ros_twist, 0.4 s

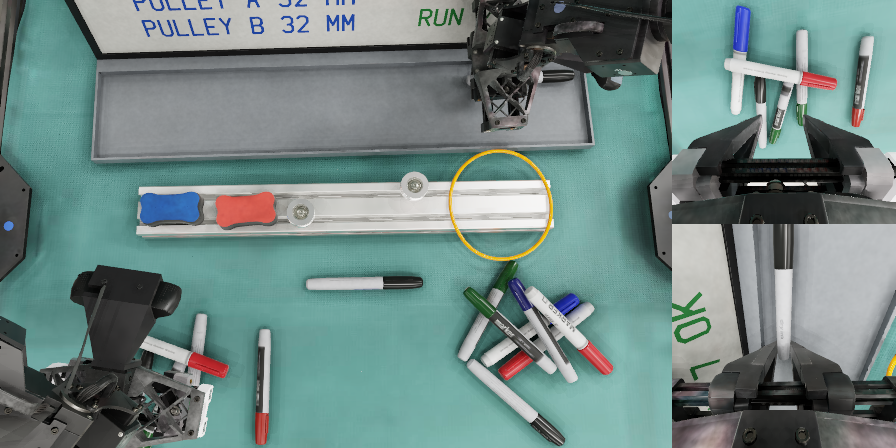R 188 -180 26, 23 2 -97, -97 -8 -23, 12. L -188 200 73, 4 2 -100, -15 -99 -2, 45. Camera -130 1 681, 20 0 -98, 0 -100 -1

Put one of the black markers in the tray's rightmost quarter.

right_twist: {linear: {x: 0.003, y: 0.007, z: 0.019}, angular: {x: 0.04, y: -0.02, z: -0.01}}
right_gripper: {position: 0.022}
left_twist: {linear: {x: -0.005, y: 0.030, z: -0.009}, angular: {x: -0.01, y: 0.03, z: -0.04}}
left_gripper: {position: 0.046}
